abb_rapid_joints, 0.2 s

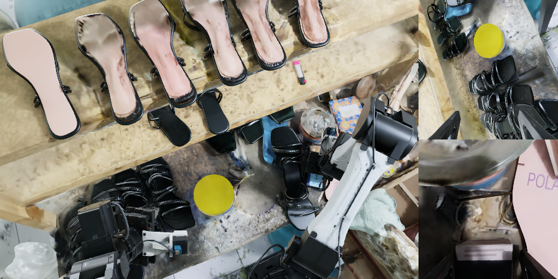R joints -55 153 53 31 -7 -18, 224 -465 19, 31 -23 -92, -60 -80 -1, 72. L joints -9 66 24 -25 26 106, 208 73 289, 28 -49 -82, -79 37 -49, 69. Camera 60 4 1056, 35 -16 -92, -41 -91 0
T_ROB_R: MoveAbsJ [-55.0,153.1,53.2,31.4,-7.4,-17.5], vmax, fine, tool0;
T_ROB_R: g_MoveTo 72.4;
T_ROB_L: MoveAbsJ [-8.8,65.7,23.6,-24.7,26.3,105.6], vmax, fine, tool0;
T_ROB_L: g_MoveTo 68.5;

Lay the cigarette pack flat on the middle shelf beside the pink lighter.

T_ROB_R: MoveAbsJ [-54.6,153.6,53.4,29.5,-7.2,-17.6], vmax, fine, tool0;
T_ROB_R: g_MoveTo 67.6;
T_ROB_L: g_MoveTo 69.5;
